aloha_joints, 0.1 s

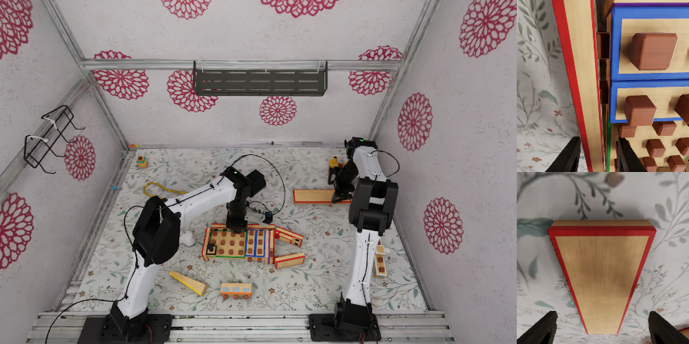R joints -11 140 123 -77 -15 79, 459 -348 46, 0 26 -96, -100 1 0, 86. L joints -44 128 108 -75 0 50, 299 16 65, -4 5 -100, -100 7 4, 36. Camera -130 -65 890, 63 1 -77, 0 -100 -1
[-0.760, 2.230, 1.891, -1.301, 0.003, 0.872, 0.39, -0.192, 2.438, 2.151, -1.345, -0.254, 1.387, 0.94]

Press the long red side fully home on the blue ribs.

[-0.756, 2.218, 1.876, -1.274, 0.007, 0.874, 0.38, -0.192, 2.438, 2.151, -1.345, -0.254, 1.387, 0.95]
